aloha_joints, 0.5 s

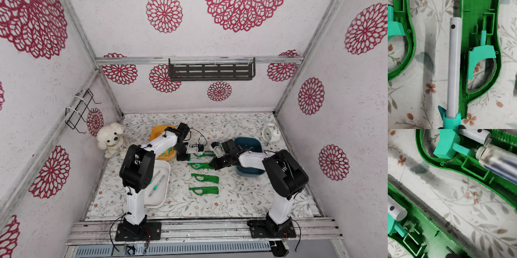R joints 28 106 54 -5 -28 11, 325 -50 15, 21 62 -76, 46 -75 -48, 0. L joints -27 115 88 -54 15 61, 345 81 53, 0 -30 -95, -100 -2 0, 11. Camera -121 56 880, 64 -1 -77, -2 -100 0
[-0.468, 1.999, 1.540, -0.937, 0.266, 1.071, 0.12, 0.483, 1.854, 0.936, -0.086, -0.485, 0.197, 0.00]

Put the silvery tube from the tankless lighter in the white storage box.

[-0.466, 1.983, 1.572, -0.994, 0.267, 1.075, 0.00, 0.483, 1.854, 0.936, -0.086, -0.485, 0.197, 0.00]
